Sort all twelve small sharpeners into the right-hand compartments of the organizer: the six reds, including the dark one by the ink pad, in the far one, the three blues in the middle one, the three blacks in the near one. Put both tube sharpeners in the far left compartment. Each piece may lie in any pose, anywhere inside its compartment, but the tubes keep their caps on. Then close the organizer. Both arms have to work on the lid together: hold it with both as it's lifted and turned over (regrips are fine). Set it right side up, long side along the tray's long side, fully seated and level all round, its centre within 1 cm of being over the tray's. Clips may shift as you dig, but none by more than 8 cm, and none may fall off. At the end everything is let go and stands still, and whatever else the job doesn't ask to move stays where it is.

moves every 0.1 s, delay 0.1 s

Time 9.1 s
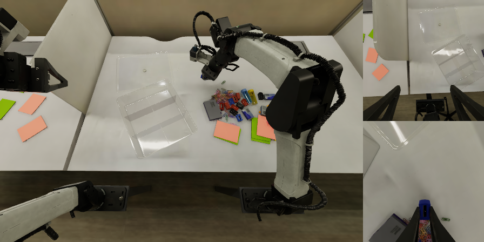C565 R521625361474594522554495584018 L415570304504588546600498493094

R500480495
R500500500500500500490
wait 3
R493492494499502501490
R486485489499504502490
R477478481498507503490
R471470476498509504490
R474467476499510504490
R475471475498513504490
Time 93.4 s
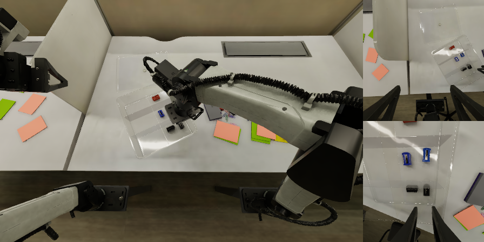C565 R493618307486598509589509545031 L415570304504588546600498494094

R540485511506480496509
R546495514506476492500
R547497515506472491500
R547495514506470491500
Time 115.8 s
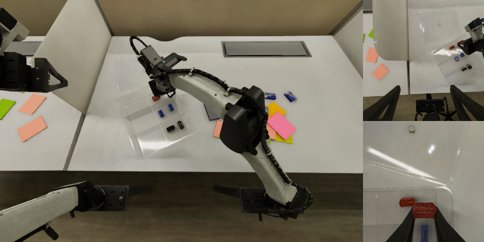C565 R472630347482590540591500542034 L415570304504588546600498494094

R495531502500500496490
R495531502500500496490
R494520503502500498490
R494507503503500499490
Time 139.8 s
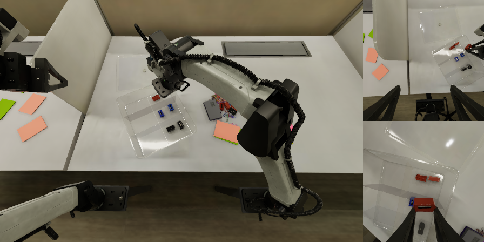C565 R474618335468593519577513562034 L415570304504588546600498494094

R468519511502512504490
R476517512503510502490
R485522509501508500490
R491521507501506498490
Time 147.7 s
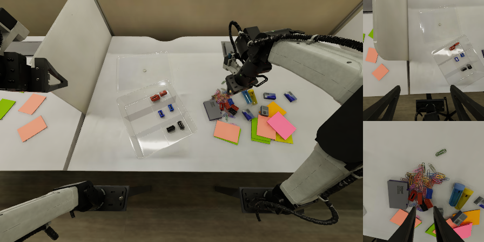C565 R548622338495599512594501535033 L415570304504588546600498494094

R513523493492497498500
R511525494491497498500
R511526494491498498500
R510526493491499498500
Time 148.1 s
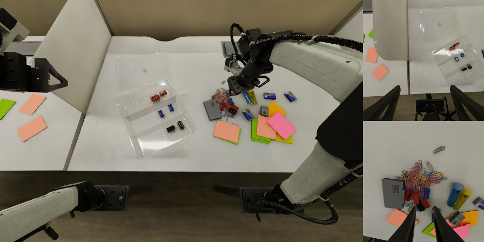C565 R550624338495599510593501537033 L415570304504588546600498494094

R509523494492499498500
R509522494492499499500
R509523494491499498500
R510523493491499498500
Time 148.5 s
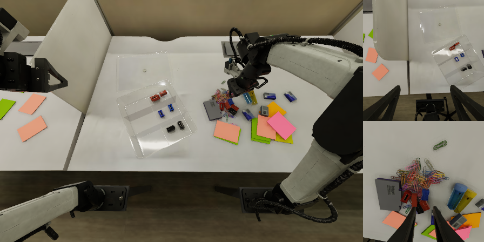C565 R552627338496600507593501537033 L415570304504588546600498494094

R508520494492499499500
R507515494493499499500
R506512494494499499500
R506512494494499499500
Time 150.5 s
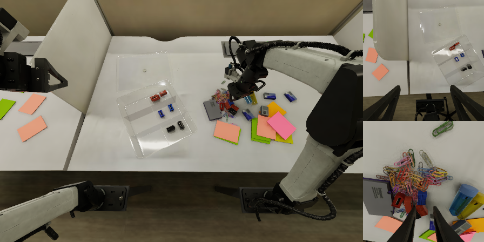C565 R554634337498600501593502536033 L415570304504588546600498494094

R501499495499500500500
R501499496
R501499496
R501499496
R500499496
R501499496
R501499496
R501499496
R501499496
R501499496
R500498497
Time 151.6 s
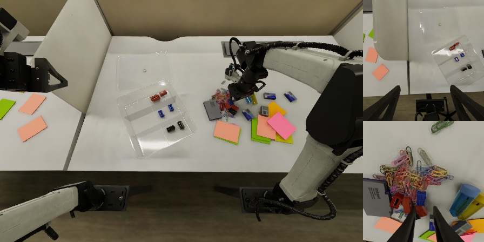C565 R555634337498600500593502536033 L415570304504588546600498494094

R500497498
R500497498
R500497499
R497502500499499500500
R495505502
R493508503498498500500
R494510504
R494512504498498500500
R493511505498498500500
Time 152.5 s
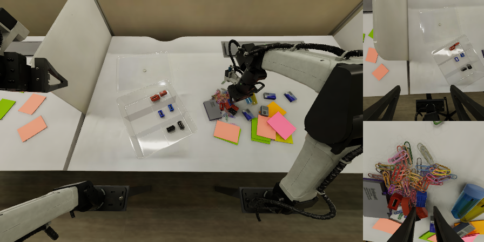C565 R555636336498600498593503536033 L415570304504588546600498494094

R492509506
R493509506499498500500
R493511505498498500500
R493511505
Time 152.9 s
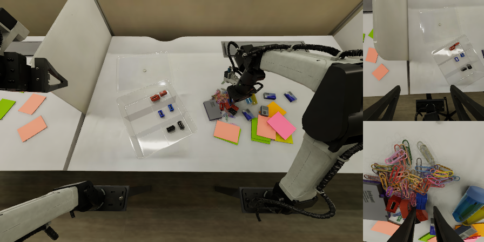C565 R555637336498600497593503536033 L415570304504588546600498494094

R493511504
R494511502
R494511502
R494511502
R494511502
R494511502
R494511502
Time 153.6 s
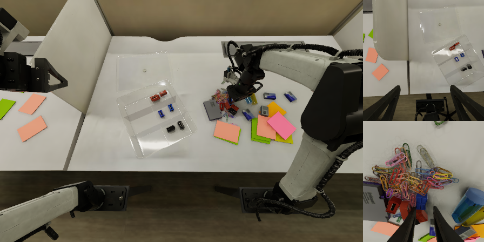C565 R555637337498600497593503537033 L415570304504588546600498494094

R494511500
R495511500
R495511500
R496511500
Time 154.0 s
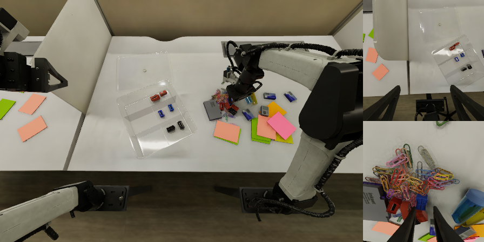C565 R554638337499600496593503537033 L415570304504588546600498494094

R496510500
R496510500
R496510500
R496510500
R496510500
R496511500
R495514499497499500500
R494517499497499500500
R493519499496499500500
R494519499496499500500
R494515500498499500500
R495511501
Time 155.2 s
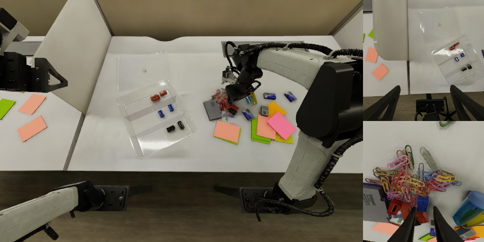C565 R554638337499600495593503538033 L415570304504588546600498494094

R495507499
R495507499
R495508499
R495508499
R495508499
R495508499
R496508499
R495508499
R495508499
R496508499
R496508499
R495508499
R495508499
R497505499
R498502500500500500500
R498502500500500500476
R498503500500500500476
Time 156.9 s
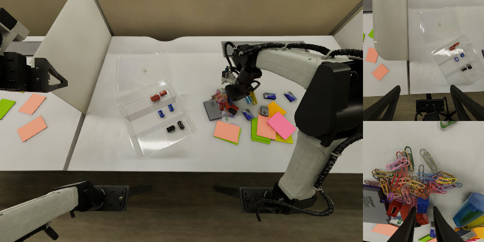C565 R553639337499600495593503538027 L415570304504588546600498494094

R499503500500500500488
R499503500500500500492
R500503499499501500492
R500502499499501500492
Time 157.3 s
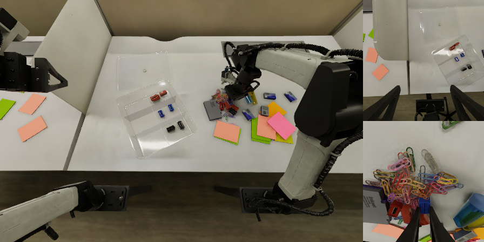C565 R553639337499600495592503538018 L415570304504588546600498494094

R499485500504500501490
R499468501509500502490
R499452501513500503490
R499435501517500504490
R499431503518500504490
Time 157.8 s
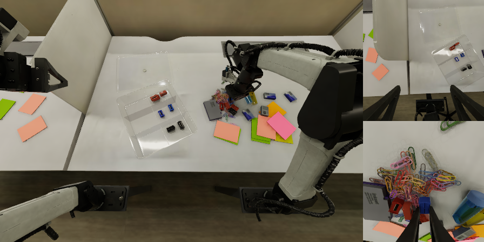C565 R553635337498600498592502538018 L415570304504588546600498494094

R499437501517500504490
R500459497511500503490
R500476495506500502490
R500485495503500501490
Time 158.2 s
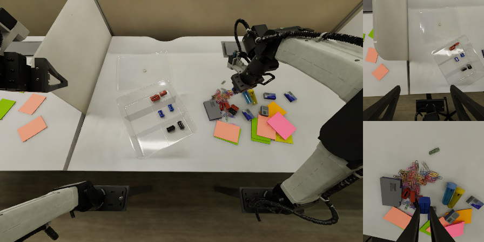C565 R553621339495599512592500538018 L415570304504588546600498494094

R500486496
R500486496503500501490
R500486496503500501490
R500486496503500501490
R500486496503500501490
R500486496503500501490
R500486497503500501490
R500487498503500501490
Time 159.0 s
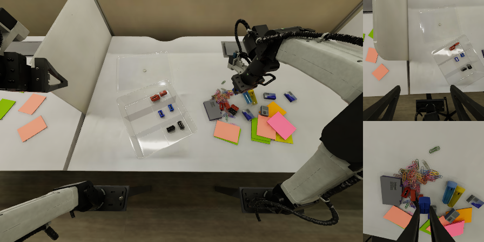C565 R553620338495599512592500538018 L415570304504588546600498494094

R500492499
R500497498
R500499498
R500499498
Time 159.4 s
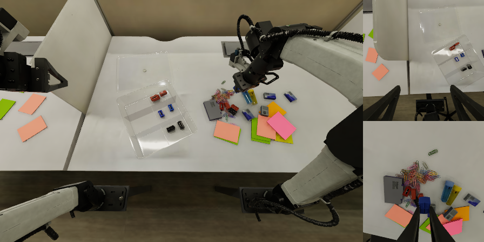C565 R553617338495599515592499538018 L415570304504588546600498494094

R500498498
R500498499
R500498499
R500498499
R500498499
R500498499
R500498499
R500498499
R488495496
R476493494500500501490
R463491491499500502490
R457490489
R458488490499503502490
R458490491499505502490
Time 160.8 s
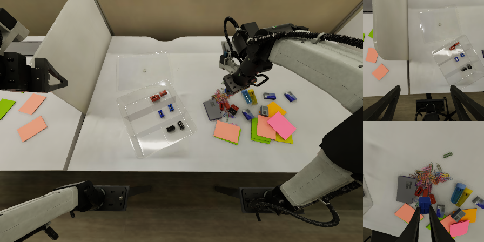C565 R541616335493599514590500543018 L415570304504588546600498494094

R459493491498505502490
R458497491497505502490
R471501494497505501490
R470507494496506500490
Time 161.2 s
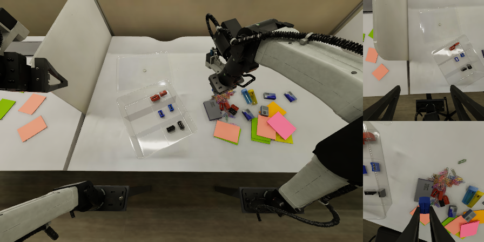C565 R527611331489598516590503543018 L415570304504588546600498494094

R468512493495506499490
R459513492494505499490
R468513495495504499490
R469514495495504499490
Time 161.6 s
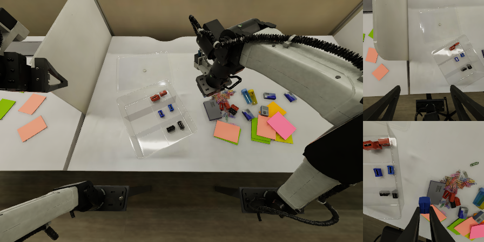C565 R516610328487598514590505543018 L415570304504588546600498494094

R469514494495505499490
R461514493495505499490
R467514493495504499490
R467515492495504498490
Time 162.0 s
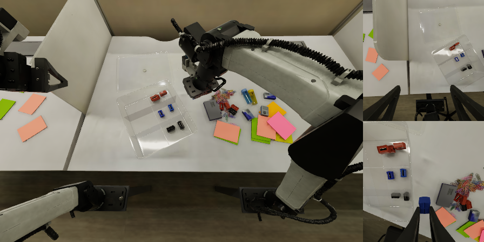C565 R505610325486598513590507543018 L415570304504588546600498494094

R468516493495505498490
R461517493495505498490
R469518492495504498490
R470523491494504497490
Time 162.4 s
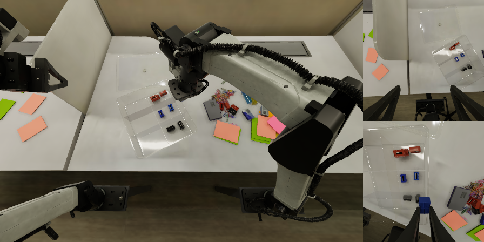C565 R493610323484598513590509543018 L415570304504588546600498494094

R471528492494504496490
R471528494494504496490
R476541492493503493490
R485550493491504491490
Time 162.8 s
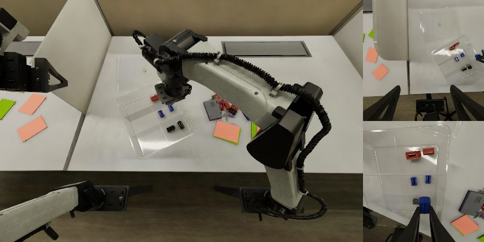C565 R483613320484598511590510542018 L415570304504588546600498494094

R493547496492504491490
R499547498492504491490
R501542498493504492490
R501538499494503493490
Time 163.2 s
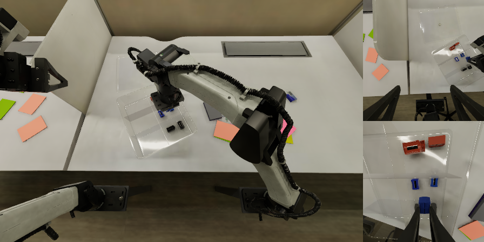C565 R480624319490599505591508541018 L415570304504588546600498494094

R501537499495503493490
R501531498495502494490
R501529499496502494490
R501527499496502494490
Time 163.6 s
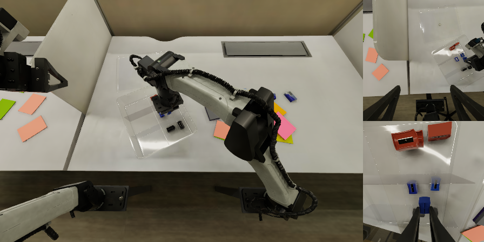C565 R480629319493600502591506540018 L415570304504588546600498494094

R501528498496502494490
R503529497495502494490
R504528496495502494490
R503521497497502495490
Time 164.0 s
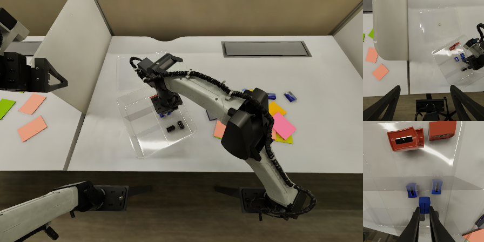C565 R479632319494600501591505540018 L415570304504588546600498494094

R502516498497502496490
R502516498497502496490
R502516498497502496490
R502517497497502496490
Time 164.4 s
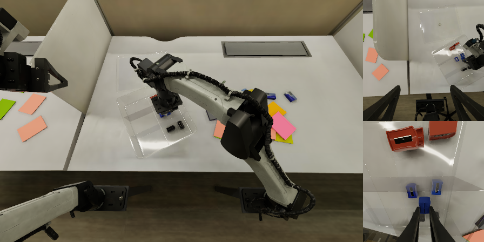C565 R479632319493600501591505540018 L415570304504588546600498494094

R503518497497502495490
R503517497497502496490
R503514497498502496490
R502513497498502496490
